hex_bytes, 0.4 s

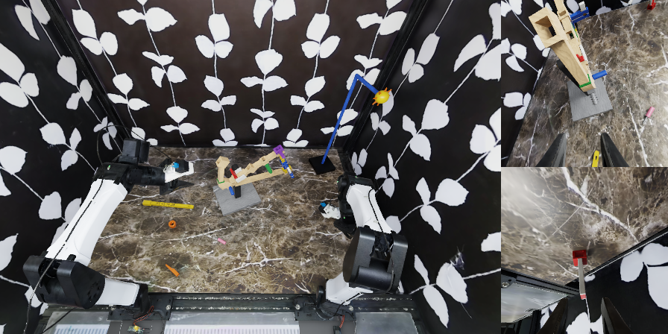R 371 773 336, 33 92 -20, 69 -9 72, 33. L -197 610 449, 73 58 35, 16 35 -92, 33. Camera 892, 1 77 64, 100 -1 0

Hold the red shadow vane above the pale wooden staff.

7DA8048658457C9814A6F800800800800800800A4C
